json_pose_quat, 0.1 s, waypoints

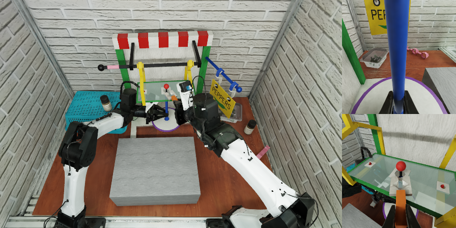R 366 -84 372, 83 47 -30, 49 -87 0, 14. L 446 -34 205, -1 -99 -13, -100 0 1, 12. Camera -115 -57 903, 62 0 -78, 0 -100 1
{"right": {"position": [0.366, -0.084, 0.372], "rotation": [0.151, -0.781, -0.204, -0.571], "gripper": 0.014}, "left": {"position": [0.446, -0.034, 0.205], "rotation": [0.470, 0.531, -0.531, 0.465], "gripper": 0.012}}

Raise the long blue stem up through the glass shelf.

{"right": {"position": [0.374, -0.081, 0.373], "rotation": [0.150, -0.779, -0.203, -0.574], "gripper": 0.000}, "left": {"rotation": [0.465, 0.535, -0.531, 0.464], "gripper": 0.000}}
